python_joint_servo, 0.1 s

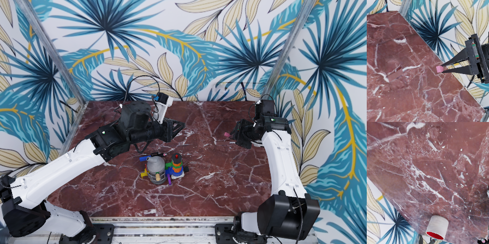R joints -8 79 79 -64 -25 101, 324 -277 242, 43 37 -82, -89 29 -34, 13. L joints -50 84 87 -25 7 -28, 282 -63 372, 49 -78 -38, -62 -62 48, 18. Camera -109 -65 883, 62 -1 -78, 0 -100 1
right.servo_j([-0.136, 1.383, 1.386, -1.124, -0.437, 1.757])
right.gripper.move(0.013)
left.servo_j([-0.877, 1.472, 1.521, -0.434, 0.114, -0.489])
left.gripper.move(0.018)

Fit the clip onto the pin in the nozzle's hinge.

right.servo_j([0.010, 1.320, 1.484, -1.053, -0.552, 1.732])
right.gripper.move(0.000)
left.servo_j([-0.926, 1.539, 1.672, -0.501, -0.040, -0.608])
left.gripper.move(0.017)
